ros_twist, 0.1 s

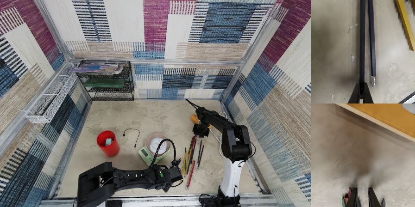R 395 -277 13, 0 -2 -100, -43 -90 1, 16. L 124 -17 29, 25 -19 -95, -69 -72 -3, 5. Camera -70 57 872, 67 -4 -74, -3 -100 2

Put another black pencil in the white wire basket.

right_twist: {linear: {x: -0.040, y: 0.016, z: 0.001}, angular: {x: 0.00, y: 0.00, z: 0.00}}
right_gripper: {position: 0.017}
left_twist: {linear: {x: 0.056, y: 0.212, z: 0.172}, angular: {x: 0.10, y: -0.35, z: 0.36}}
left_gripper: {position: 0.000}
